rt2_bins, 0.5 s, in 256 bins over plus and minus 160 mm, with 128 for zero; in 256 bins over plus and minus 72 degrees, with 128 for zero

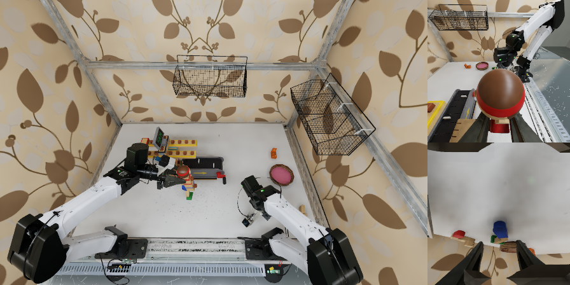R 166 -308 58, 23 -36 -90, 78 62 -5, 55. L 208 43 256, -5 -97 -23, -100 5 1, 31. Camera -112 -76 867, 63 1 -78, 1 -100 0

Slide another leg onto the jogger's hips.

0 132 120 110 128 128 128 103 128 128 128 128 128 128 238
